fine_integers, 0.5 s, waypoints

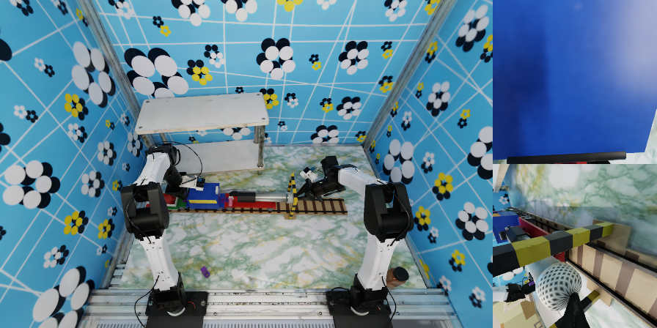R 375 -142 76, 1 76 -65, -1 -65 -76, 0. L 384 333 88, -4 -14 -99, -100 4 4, 30. Camera -115 62 894, 64 1 -77, 0 -100 -1
37520,-14156,7606,-22736,172,-94,0,38400,33340,8805,20950,-21678,1057,2983

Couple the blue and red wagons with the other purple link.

37526,-14140,7635,-22723,169,-96,17,35188,32678,16054,20580,-24124,2009,3034
